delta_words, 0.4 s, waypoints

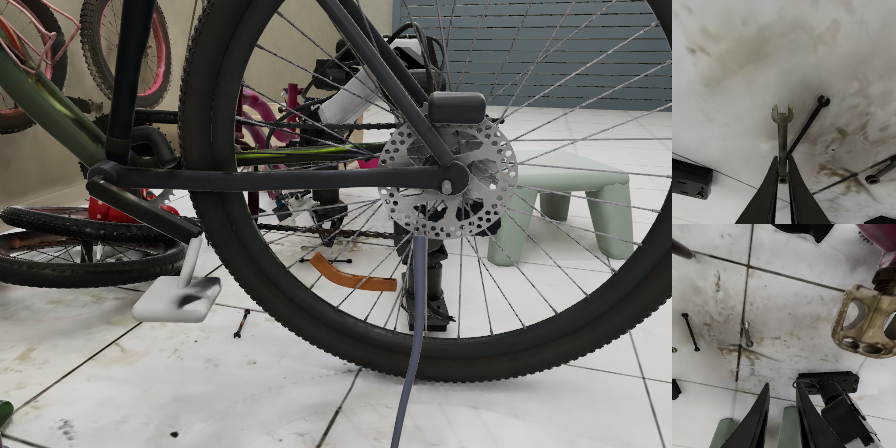R 9 261 1418, -16 99 1, 11 0 99, 25. L -18 411 1117, 2 100 -4, -34 4 94, 8. Camera 470, 0 32 95, 100 0 0

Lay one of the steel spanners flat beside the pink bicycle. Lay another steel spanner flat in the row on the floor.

R right 9 up 26 away 69 tipaway 1 ccw 1 tipleft 4 open 5 L right 14 down 14 away 56 tipaway 2 cw 18 close 8
